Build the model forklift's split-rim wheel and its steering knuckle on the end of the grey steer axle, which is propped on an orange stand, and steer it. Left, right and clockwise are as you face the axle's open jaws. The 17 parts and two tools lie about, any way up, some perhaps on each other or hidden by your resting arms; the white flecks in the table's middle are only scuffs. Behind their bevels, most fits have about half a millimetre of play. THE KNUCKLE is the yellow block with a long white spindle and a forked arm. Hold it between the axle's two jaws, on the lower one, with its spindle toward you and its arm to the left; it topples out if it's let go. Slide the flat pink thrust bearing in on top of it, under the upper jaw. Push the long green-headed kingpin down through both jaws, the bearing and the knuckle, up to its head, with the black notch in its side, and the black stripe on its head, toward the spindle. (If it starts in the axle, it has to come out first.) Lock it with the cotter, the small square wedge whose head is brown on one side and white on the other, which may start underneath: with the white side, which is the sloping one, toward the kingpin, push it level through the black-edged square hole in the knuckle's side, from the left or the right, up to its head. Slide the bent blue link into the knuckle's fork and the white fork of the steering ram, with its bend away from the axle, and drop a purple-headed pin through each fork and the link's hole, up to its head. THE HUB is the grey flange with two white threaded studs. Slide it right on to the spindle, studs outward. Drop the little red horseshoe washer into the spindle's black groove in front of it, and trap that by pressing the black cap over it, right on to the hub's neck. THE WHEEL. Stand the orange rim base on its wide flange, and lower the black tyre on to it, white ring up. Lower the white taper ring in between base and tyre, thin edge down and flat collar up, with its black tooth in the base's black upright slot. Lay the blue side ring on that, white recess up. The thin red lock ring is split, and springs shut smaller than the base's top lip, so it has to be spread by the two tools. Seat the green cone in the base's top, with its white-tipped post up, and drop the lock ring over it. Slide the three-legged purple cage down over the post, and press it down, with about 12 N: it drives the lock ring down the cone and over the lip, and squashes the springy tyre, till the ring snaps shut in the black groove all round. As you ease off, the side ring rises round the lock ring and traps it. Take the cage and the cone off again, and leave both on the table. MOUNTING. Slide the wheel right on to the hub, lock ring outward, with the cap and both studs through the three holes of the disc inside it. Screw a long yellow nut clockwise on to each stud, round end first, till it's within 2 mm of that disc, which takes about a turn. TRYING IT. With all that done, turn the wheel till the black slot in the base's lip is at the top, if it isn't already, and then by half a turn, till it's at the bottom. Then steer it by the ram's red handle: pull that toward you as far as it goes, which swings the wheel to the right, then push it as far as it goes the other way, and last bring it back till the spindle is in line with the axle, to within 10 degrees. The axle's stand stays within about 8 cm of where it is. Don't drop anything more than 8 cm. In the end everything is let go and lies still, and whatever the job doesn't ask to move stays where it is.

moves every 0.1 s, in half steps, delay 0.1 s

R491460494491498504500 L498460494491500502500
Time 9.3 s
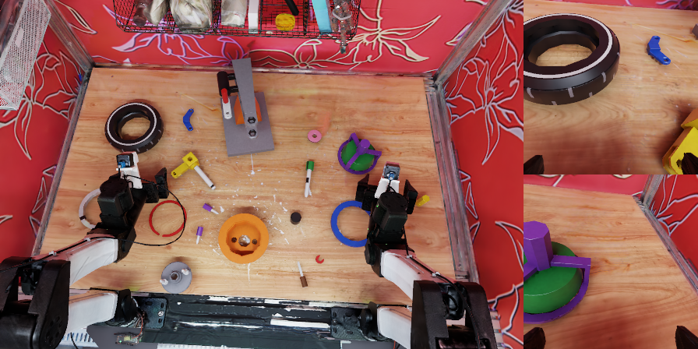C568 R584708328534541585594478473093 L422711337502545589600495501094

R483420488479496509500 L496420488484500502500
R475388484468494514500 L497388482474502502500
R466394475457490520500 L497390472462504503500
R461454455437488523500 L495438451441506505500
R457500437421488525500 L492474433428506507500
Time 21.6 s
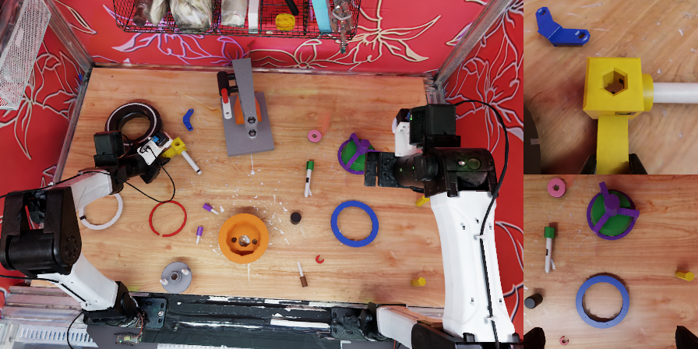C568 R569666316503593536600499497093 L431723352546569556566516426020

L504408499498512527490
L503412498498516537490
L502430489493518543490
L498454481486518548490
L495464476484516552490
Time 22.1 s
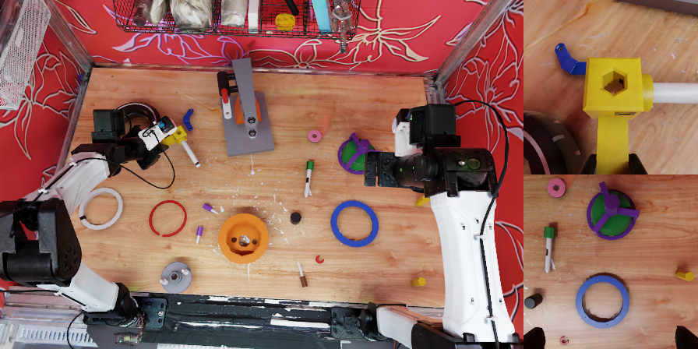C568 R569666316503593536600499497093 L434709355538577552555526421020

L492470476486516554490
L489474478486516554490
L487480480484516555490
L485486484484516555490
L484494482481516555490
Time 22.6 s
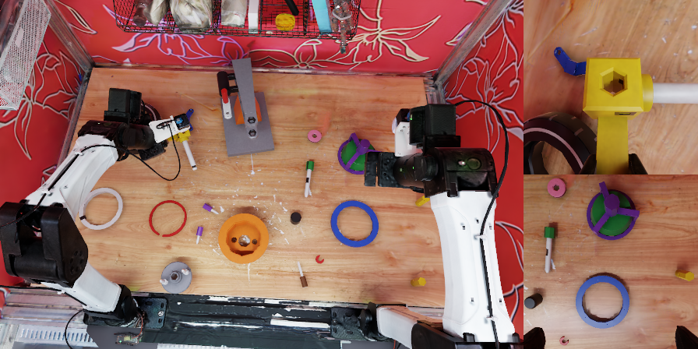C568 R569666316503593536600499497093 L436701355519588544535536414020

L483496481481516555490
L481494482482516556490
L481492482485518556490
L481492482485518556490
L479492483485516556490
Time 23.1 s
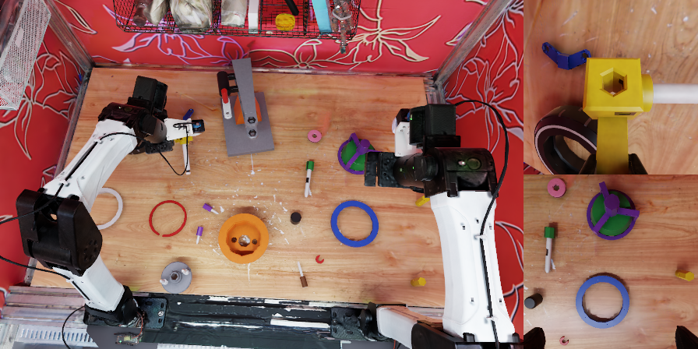C568 R569666316503593536600499497093 L437700355497593537512537408020

L479494486485516556490
L478496487486516558490
L478498487485516559490
L478498487485516559490
L477500490485518559490
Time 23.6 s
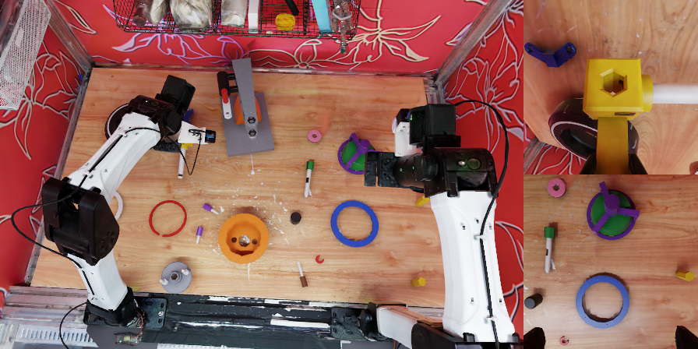C568 R569666316503593536600499497093 L439700355474591533489531406020

L474502489488518560490
L474504489488516557490
L474502489490514553490
L475498494491510544490
L475496494493510540490
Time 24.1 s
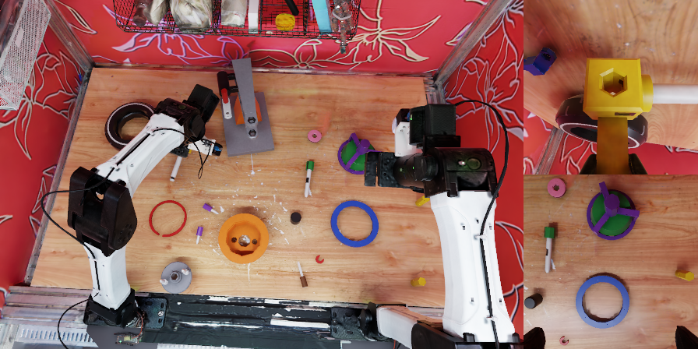C568 R569666316503593536600499497093 L439704355454583533470521407020

L476496495493508538490
L477498493495508536490
L478496491495506529490
L478492491495504524490
L478490491496500518490
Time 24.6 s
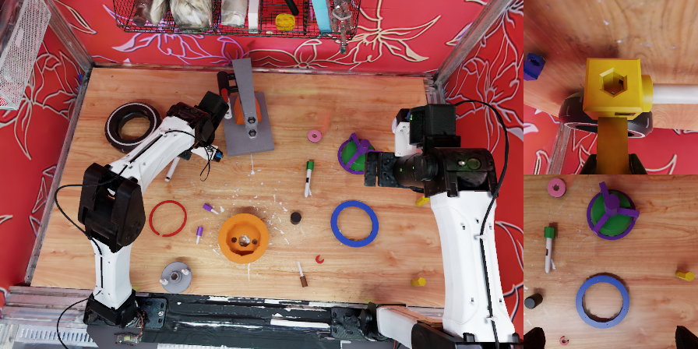C568 R569666316503593536600499497093 L439706356445576534463515408020

L478492491495500516490
L480492490496500515490
L480492490496500515490
L483492491497500512490
L487496490496500508490
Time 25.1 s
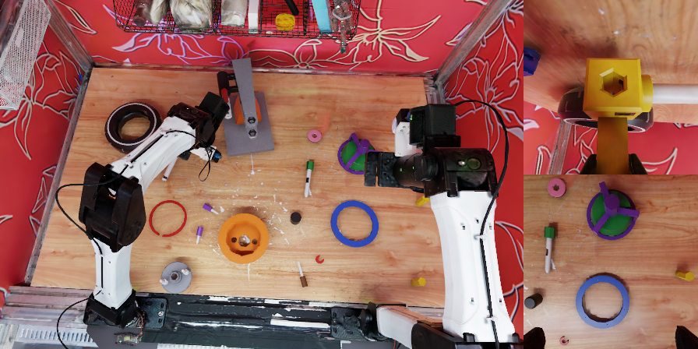C568 R569666316503593536600499497093 L437705356442574534462513408020

L491498492496500505490
L495500494
L496502495
hold
hold
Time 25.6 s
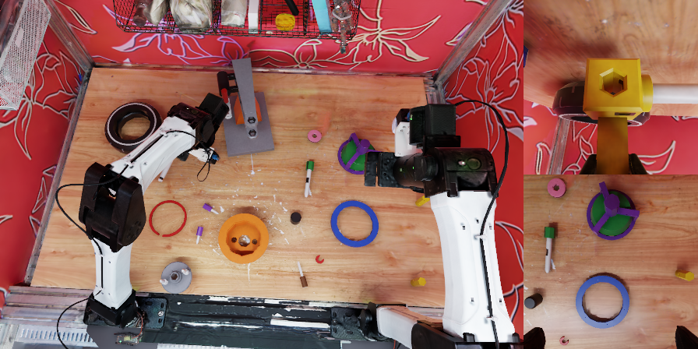C568 R569666316503593536600499497093 L436704355439572533462510408020

hold
hold
hold
L500508500
L500516500
L500522500503498498490
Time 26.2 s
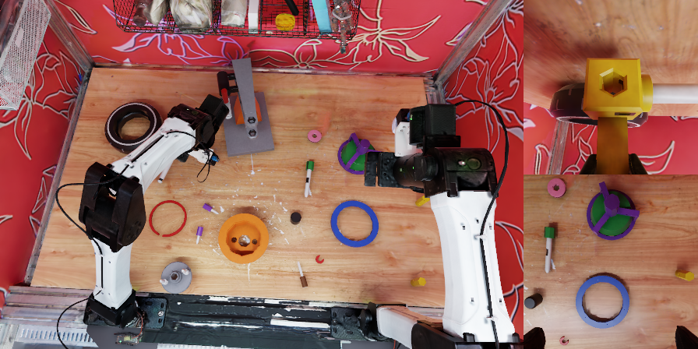C568 R569666316503593536600499497093 L436706354439572533461509408020

L504520505505498496490
L505514506506498495490
L505514506505498496490
L505516506505498496490
L505520506505498496490
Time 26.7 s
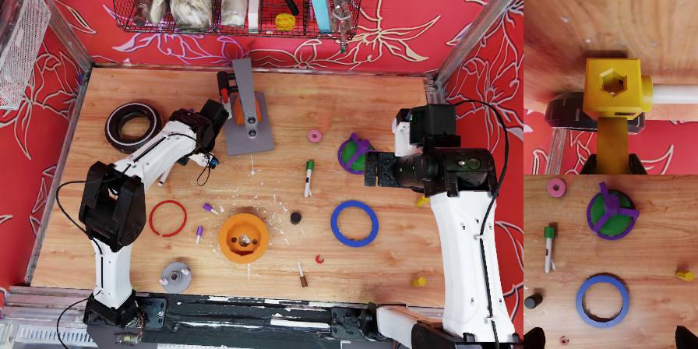C568 R569666316503593536600499497093 L435709353439572532461508408020

L502520506505498496490
L502516506
L505510506
L506506508
L505506506
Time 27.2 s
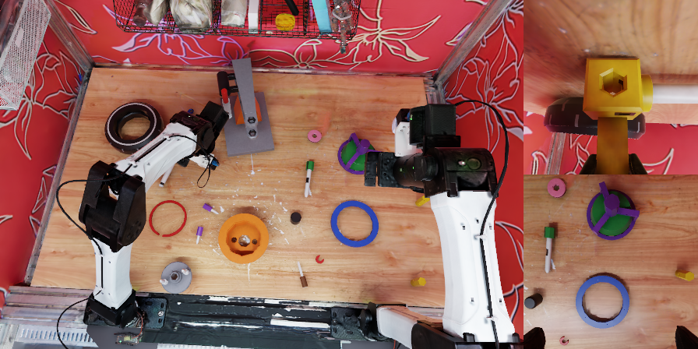C568 R569666316503593536600499497093 L435710353439572533461509408020

L504506505
L502506503
L501506502
L501504502
hold
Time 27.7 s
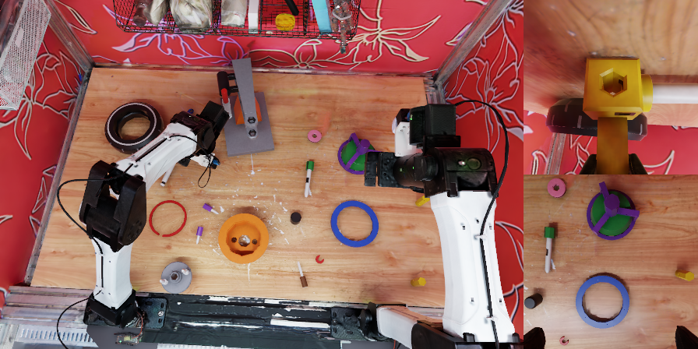C568 R569666316503593536600499497093 L436711354440572534462511408020

hold
L502502499499500498525
L500502500499500498525
L502502499499500498521
hold
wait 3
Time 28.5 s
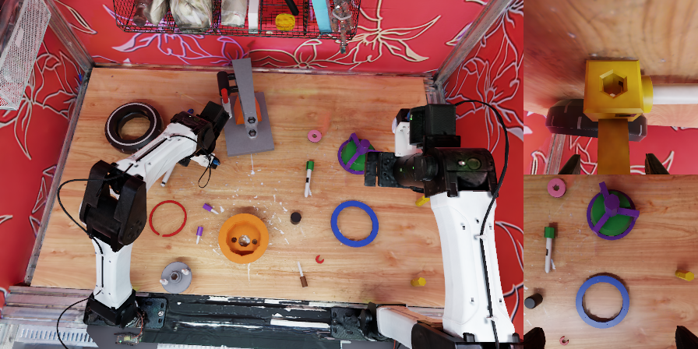C568 R569666316503593536600499497093 L436711354440572533462511408043

hold
hold
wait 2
L511486494
L524472489
L532462483
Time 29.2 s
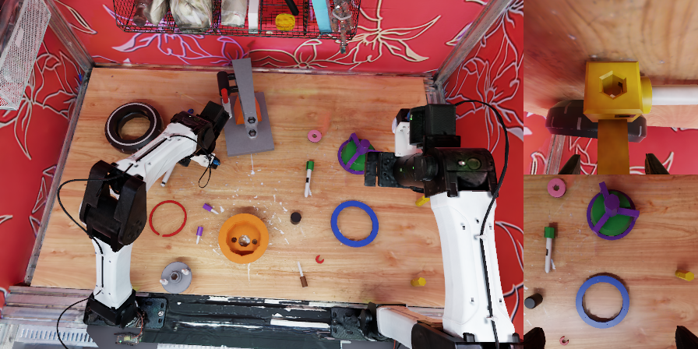C568 R569666316503593536600499497093 L436711354440573533462511408043

L537458477
L523450475490498493500
L509440478481496482500
L495442486475498471500
L482452486472498466500
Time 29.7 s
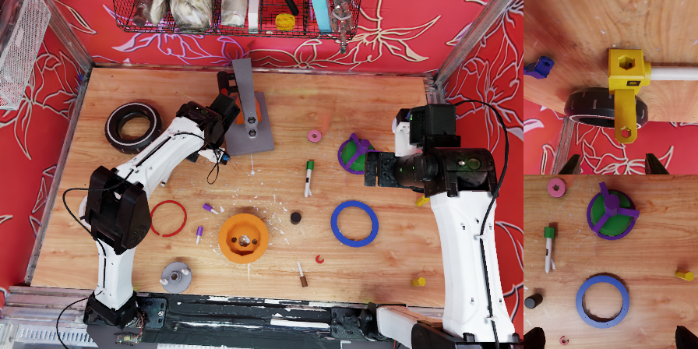C568 R569666316503593536600499497093 L444700353446577534462514408043

L472474483468504464500
L474482485468508461500
L483500488474512459500
L491504492481514459500
L500500493490514470500
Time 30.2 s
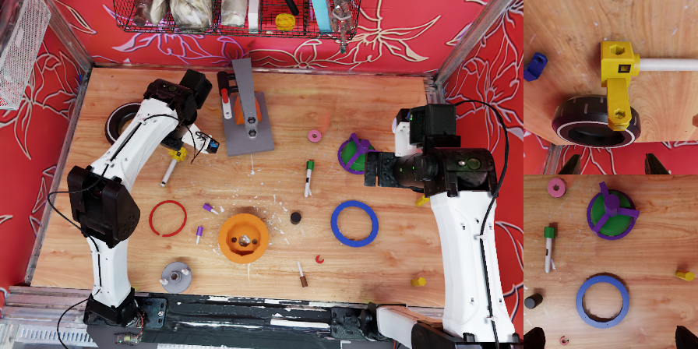C568 R569666316503593536600499497093 L439698353464591519467506406043

L506498495497512477500
L510494497503512480500
L506494498505510484500
L500492500506508485500
L498492504506506485500
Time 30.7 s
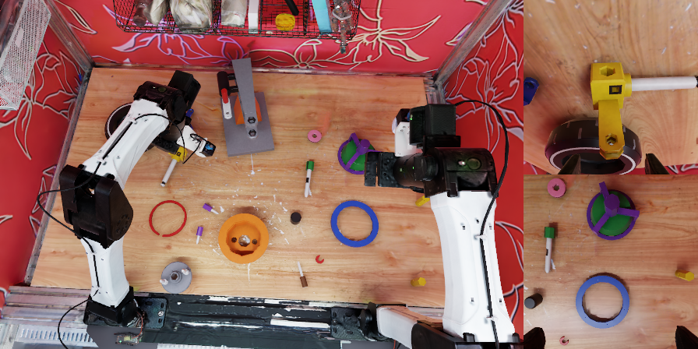C568 R569666316503593536600499497093 L439703352475596514464504407043

L498492504506506488500
L498488504506504488500
L500482503507504492500
L500476503507504492500
L500474500506504495500
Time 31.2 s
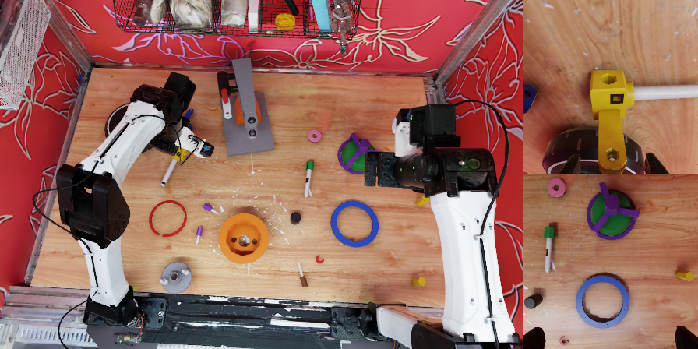C568 R569666316503593536600499497093 L438706352479597514463506407043

L499474498506504495500
L497474500506504495500
L497478500506502495500
L498486501
hold
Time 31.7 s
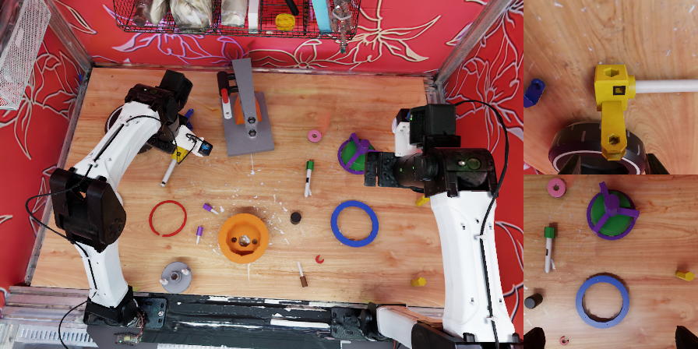C568 R569666316503593536600499497093 L438702352482597517462509408043

L502506499
L500506497
L500504500
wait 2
L497518502
L495530506501500502500
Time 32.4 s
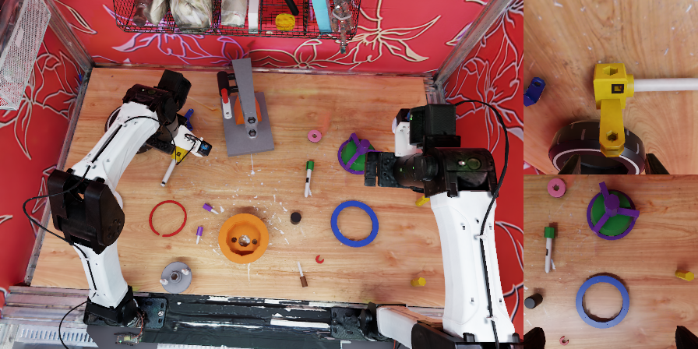C568 R569666316503593536600499497093 L438702352482597517462509408043

L493536508
L493532510504500502500
L492526513
L491524512
L491518512
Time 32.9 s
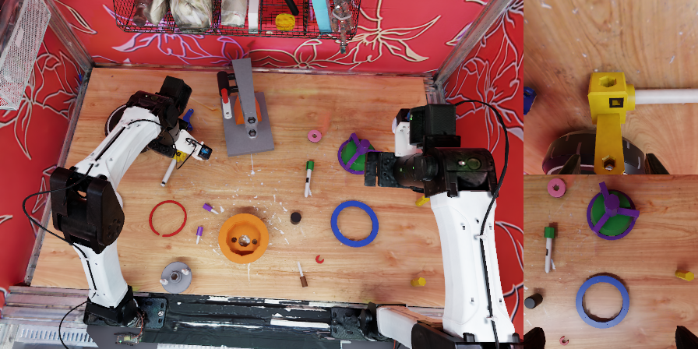C568 R569666316503593536600499497093 L437708352482597517462509408043

L491518512
L492520509
L493522508
L494520505
L494516505
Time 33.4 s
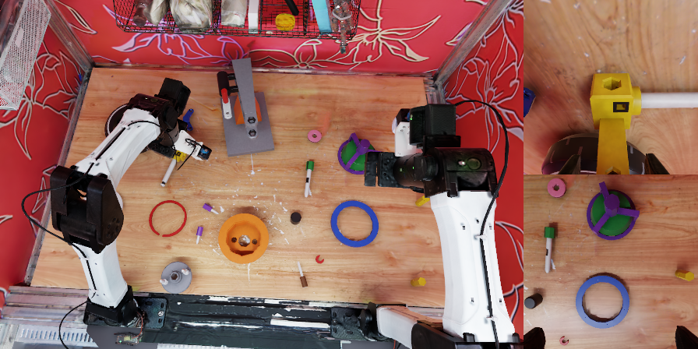C568 R569666316503593536600499497093 L437710353482597519462511408043

L494514502
L494514502
L494514502
L494514502
L496514501
L497514500
L497512500
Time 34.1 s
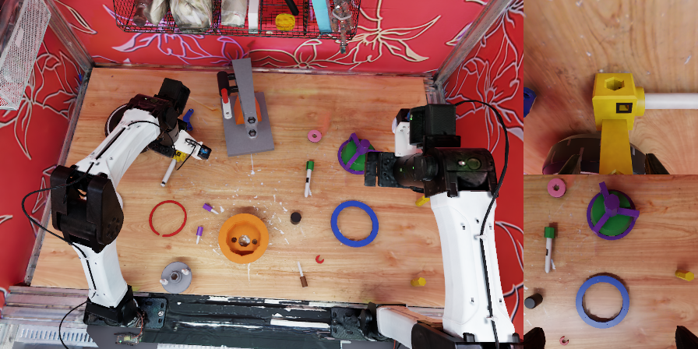C568 R569666316503593536600499497093 L437711354482597519462512408043

L497506500
hold
hold
hold
L500500500500500500460
L500500500500500500460
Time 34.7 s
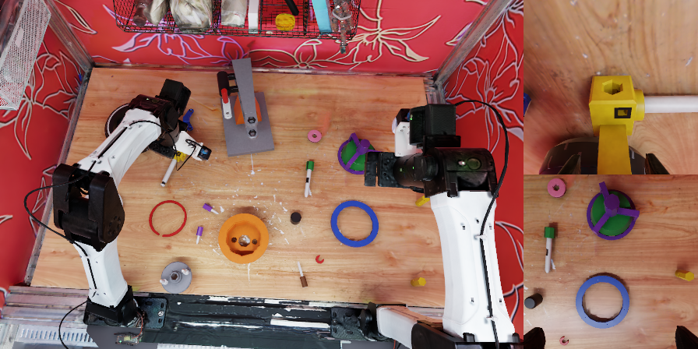C568 R569666316503593536600499497093 L436712354482597519462511408033

L500500500500500500477
L502500499500500500481
L502500499500500500481
L502500499500500500481
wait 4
L499468496500498497490
L498438491499498496490
L501406482501496484490
L502382473501494474490
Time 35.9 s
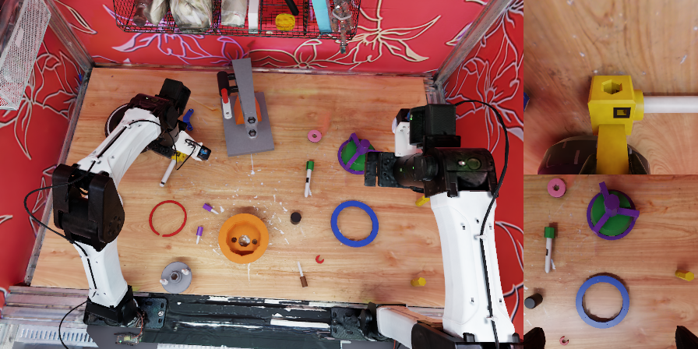C568 R569666316503593536600499497093 L436710353482597517462509408020

L510380457498492461490
L520380447498490451490
L532396443498490444490
L544412442495488441490
L552428446494488439490
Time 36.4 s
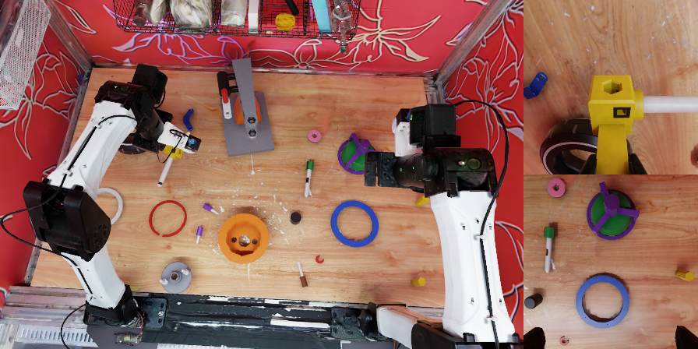C568 R569666316503593536600499497093 L437695347501599514470514406020

L554440446492488436490
L558448448492488436490
L562448453493488435490
L568446461495488434490
L573444470499488433490
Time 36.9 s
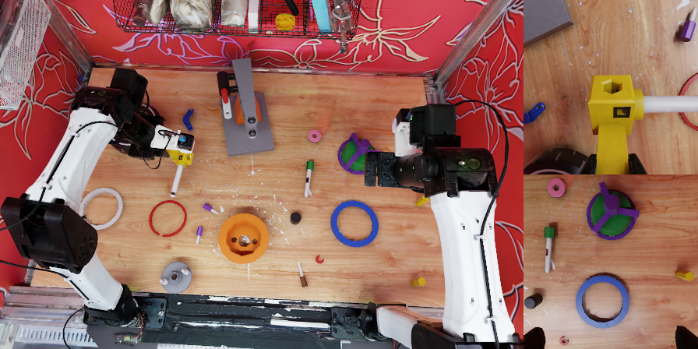C568 R569666316503593536600499497093 L443690338531595507482513403020

L576446478501486432490
L578448484501486432490
L584450491501486432490
L587450499502488430490
L590452507504488429490
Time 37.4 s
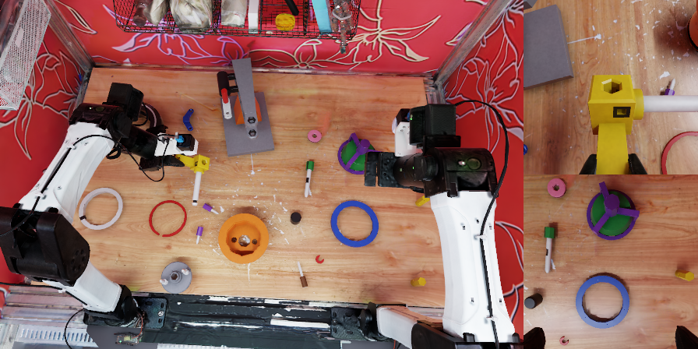C568 R569666316503593536600499497093 L454690333559581505495510401020

L596452510504488429490
L599450521506488428490
L603448527507490430490
L605448536508492431490
L600448542510494434490
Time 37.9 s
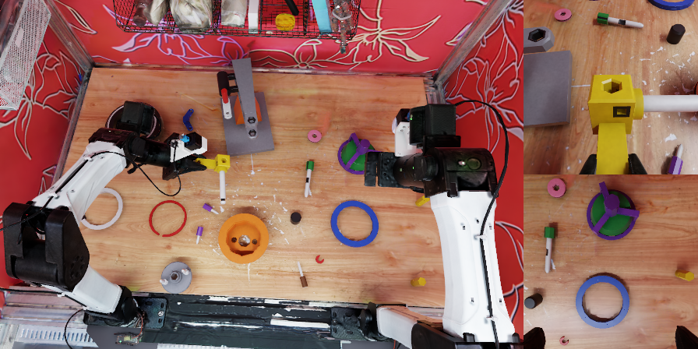C568 R569666316503593536600499497093 L467695333580559509509503400020

L576444538511498449490
L565450536511500454490
L557458535508500461490
L556466528508502464490
L547466519508504471490
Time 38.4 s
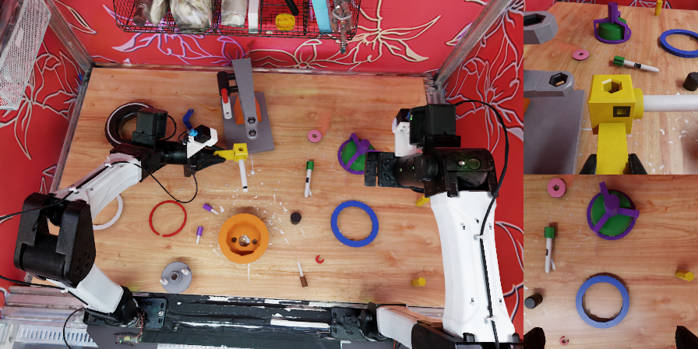C568 R569666316503593536600499497093 L478695339590540515517500401020

L541462517509506473490
L536458515512506476490
L534464512510506477490
L533468507508506481490
L530470507508508481490
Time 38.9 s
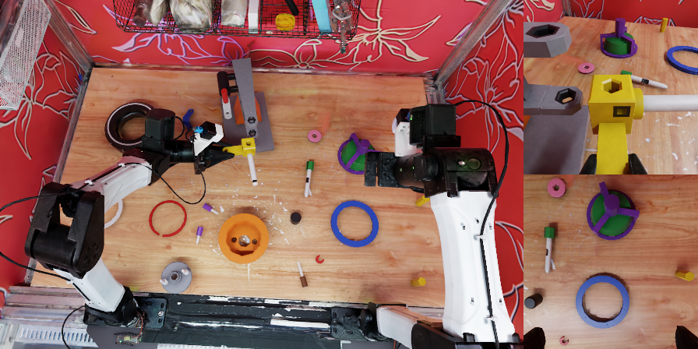C568 R569666316503593536600499497093 L483696342593532518519498402020

L529468508509508483490
L528470507509508483490
L524466502509508486490
L520464500510508487490
L518464497512508489490
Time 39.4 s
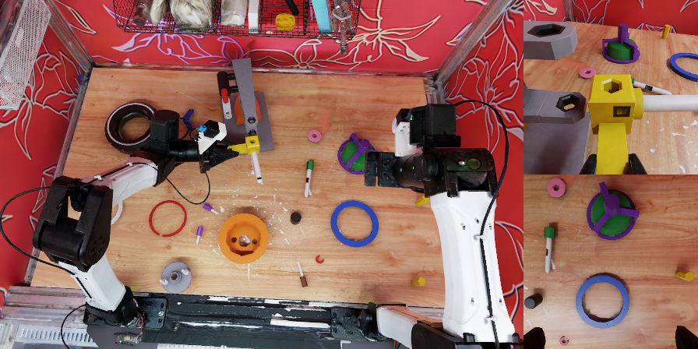C568 R569666316503593536600499497093 L485697344594528518520497402020

L515466496510508490490
L514468495510508490490
L514468495508508491490
L512472496508508491490
L508478497505506494490
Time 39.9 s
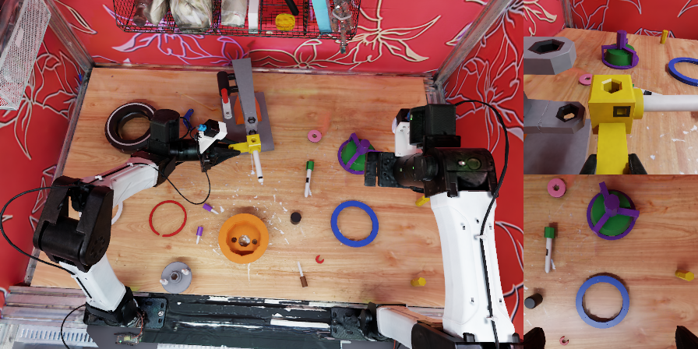C568 R569666316503593536600499497093 L487695344595525517518498402020

L504482499505504496490
L501488502
L500492503
L501492504
L501492504
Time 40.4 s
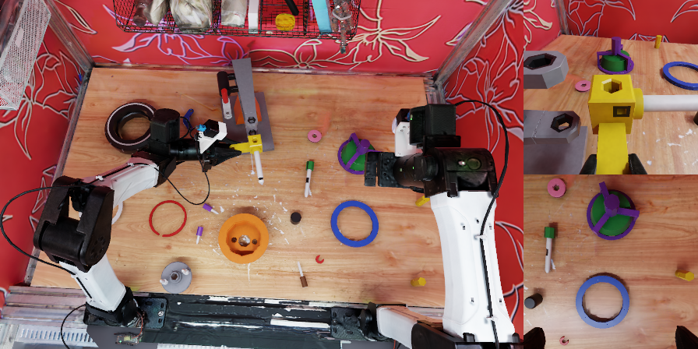C568 R569666316503593536600499497093 L487694343596523515516499401020

L501492504
L500494503
hold
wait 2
L495498504
L493498508500498503490
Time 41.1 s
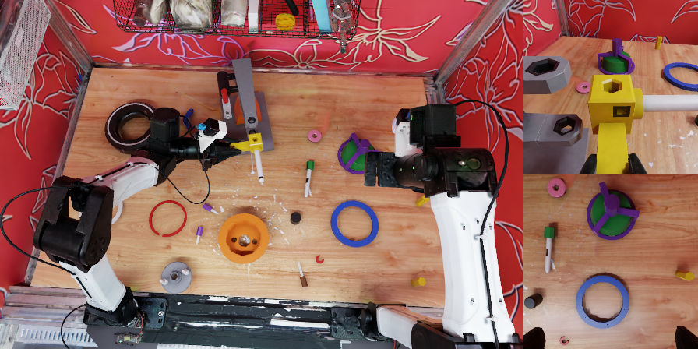C568 R569666316503593536600499497093 L487693344596523515516499401020

L492496516
L491500522
L492502526
L489512531
L485522534
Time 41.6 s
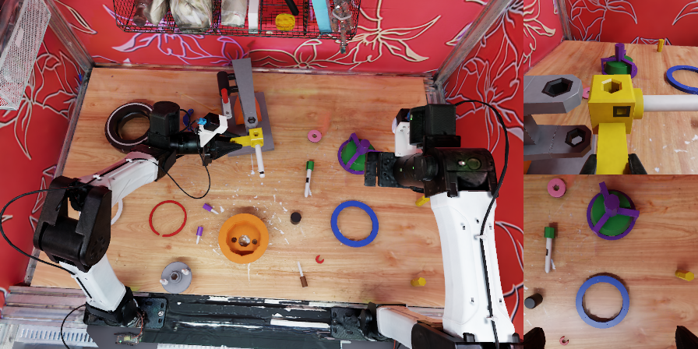C568 R569666316503593536600499497093 L488690346596523515515502401020

L484530532492498503490
L484530532492496503490
L481530537495492504490
L479530541496490505490
L477530545496488505490
